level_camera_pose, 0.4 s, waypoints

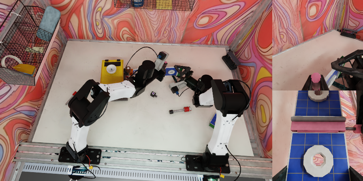R 215 754 537, -72 -1 69, 0 -100 -1, 78. L 147 681 529, 66 22 72, 74 1 -68, 13. Camera 853, 0 88 48, 100 0 0
R554688384428499569500400499078 L537670382566522572574501432013

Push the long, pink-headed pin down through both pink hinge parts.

R554688384429499570500400499036 L536673382565526571574501433011
